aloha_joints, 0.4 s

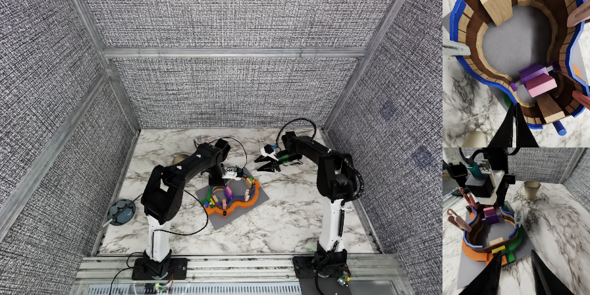R joints 6 126 94 -57 -65 -90, 400 -106 114, -8 90 -42, 99 11 3, 43. L joints -31 114 89 -59 8 57, 325 78 76, 0 -17 -99, -100 -2 0, 3. Camera -127 75 880, 64 -1 -77, -1 -100 0
[-0.545, 1.985, 1.547, -1.036, 0.144, 0.997, 0.03, 0.107, 2.202, 1.648, -0.991, -1.133, -1.572, 0.47]

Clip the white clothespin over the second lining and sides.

[-0.545, 1.985, 1.547, -1.036, 0.144, 0.997, 0.00, 0.059, 2.233, 1.731, -1.236, -1.027, -1.773, 0.48]
